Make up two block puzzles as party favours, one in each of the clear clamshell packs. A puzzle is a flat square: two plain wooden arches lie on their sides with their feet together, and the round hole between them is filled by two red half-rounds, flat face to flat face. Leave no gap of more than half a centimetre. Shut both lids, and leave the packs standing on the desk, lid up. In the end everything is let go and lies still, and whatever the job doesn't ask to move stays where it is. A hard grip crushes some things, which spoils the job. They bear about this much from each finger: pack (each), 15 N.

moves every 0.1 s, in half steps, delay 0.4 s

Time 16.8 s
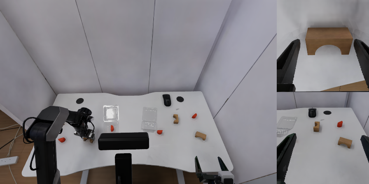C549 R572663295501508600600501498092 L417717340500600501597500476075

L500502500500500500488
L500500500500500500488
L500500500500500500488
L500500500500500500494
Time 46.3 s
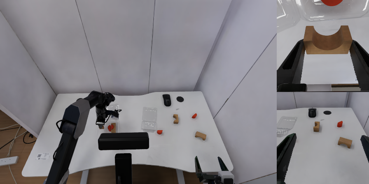C549 R572663295501508600600501498092 L439705359483599499504500400059

L517506494
L518504496500498500500
L516504497
L514504496500498500500
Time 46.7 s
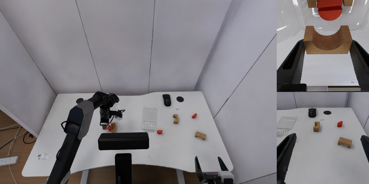C549 R572663295501508600600501498092 L444706358483599499507500400059

L507502497
hold
hold
hold
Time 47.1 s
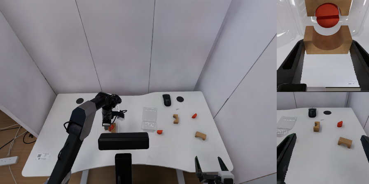C549 R572663295501508600600501498092 L447707357483599499508500400059

L487510501
L472520502
L481530498
L495530498
L504524500
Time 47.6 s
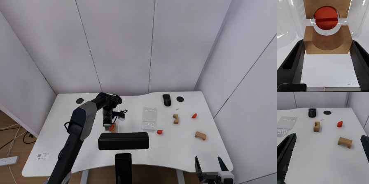C549 R572663295501508600600501498092 L447707357483599499508500400059

L509522500
L512520501
L512520501
L507514501
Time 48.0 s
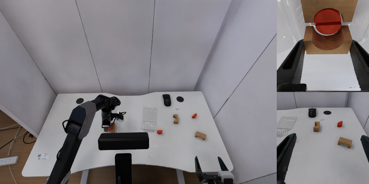C549 R572663295501508600600501498092 L445712357483599499508500400059

L507510501
L512510501
L513508500
L512504503
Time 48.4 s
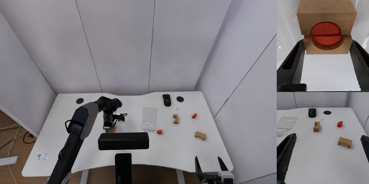C549 R572663295501508600600501498092 L446716357483598498508499400059

L508502503
L504504500
L502504499500498500514
L502502499500500500506
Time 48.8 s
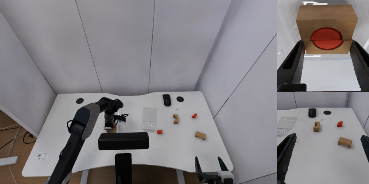C549 R572663295501508600600501498092 L448717357483599499508500400059

hold
hold
hold
hold
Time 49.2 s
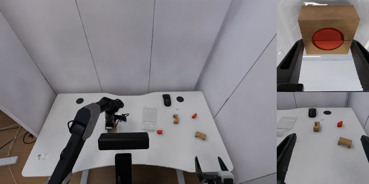C549 R572663295501508600600501498092 L449717358483599499509500400068

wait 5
L498486501
L498470501
L499450503500498496500
L498436505502496490500
L494440511507492477500
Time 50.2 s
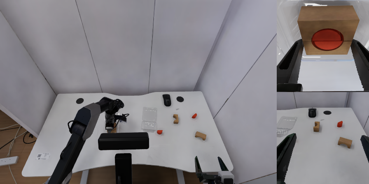C549 R572663295501508600600501498092 L449717357483598498509500400065

L488450517509488467500
L474462521508484465523
L469470523508484464523
L464480523508486464512
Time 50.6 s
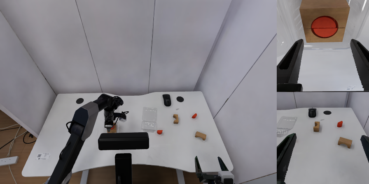C549 R572663295501508600600501498092 L450708358491600498510499400065

L462484524506484464500
L462486524504484465500
L463490526504486465500
L462496524504486465500
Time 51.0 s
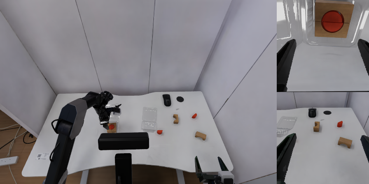C549 R572663295501508600600501498092 L447704361517598503518499402088

L462502524502484466500
L462502522499486465500
L462502524499486465500
L461508525497486464500
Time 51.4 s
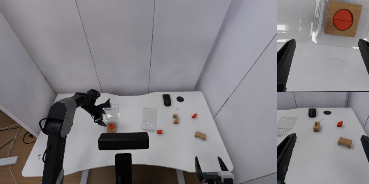C549 R572663295501508600600501498092 L443702366542590507525496403088

L462510522497488464500
L464522523495488465500
L467528524495490465500
L483538530496490467500
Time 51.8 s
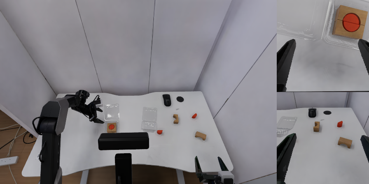C549 R572663295501508600600501498092 L438701370564576511530488405088

L496542535493490470500
L504536529494494478500
L507528525497496484500
L510520522498498486500
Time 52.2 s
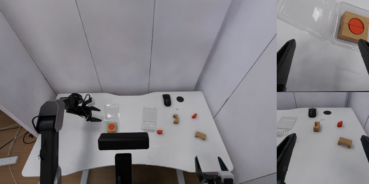C549 R572663295501508600600501498092 L434704374581557514531479407088

L508514518497500488500
L509512516498500490500
L508512512496498491500
L508510512498498492500
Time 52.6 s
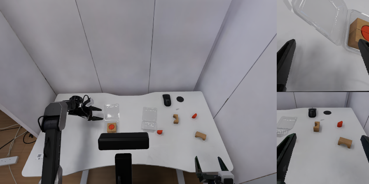C549 R572663295501508600600501498092 L435709380587546516531472409088

L508506512499500494500
L509506511498500492500
L506504508499500494500
L501506502
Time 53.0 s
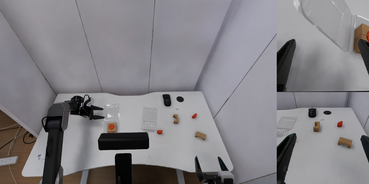C549 R572663295501508600600501498092 L437711382590541516530469410088

hold
hold
hold
hold
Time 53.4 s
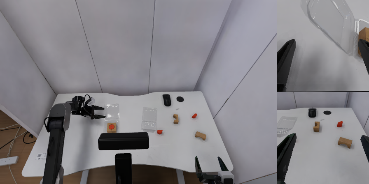C549 R572663295501508600600501498092 L438712384591538515529468410088

L522498505
L544498511500496500500
L553494505
L548484498
L527472492
L511466486
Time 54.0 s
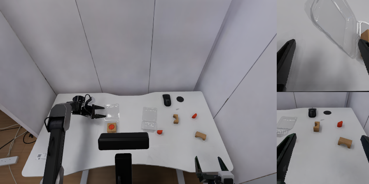C549 R572663295501508600600501498092 L441712386591537517530467411088

L504460485502500499500
L501456484
L503452479501500497500
L505448473500500496500
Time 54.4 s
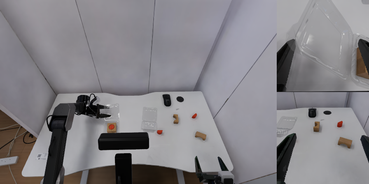C549 R572663295501508600600501498092 L447708384592537516529467410088

L506450469
L506454464503500501500
L508458459501500506500
L508460455500500509500
